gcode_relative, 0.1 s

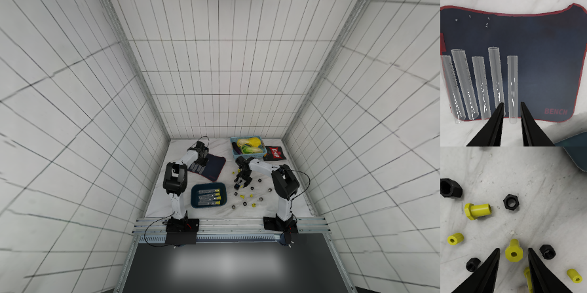R 254 -88 27, -21 16 -97, 64 77 -1, 44. L 418 207 64, 26 -11 -96, -40 -92 0, 24. Camera -126 69 923, 64 0 -76, -1 -100 0

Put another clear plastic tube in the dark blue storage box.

T1 G91 G1 X0.0 Y0.0 Z0.0 A0.0 B0.0 C0.0 S43.1
T2 G91 G1 X2.1 Y-1.7 Z-6.3 A-0.2 B0.2 C-0.1 S23.6
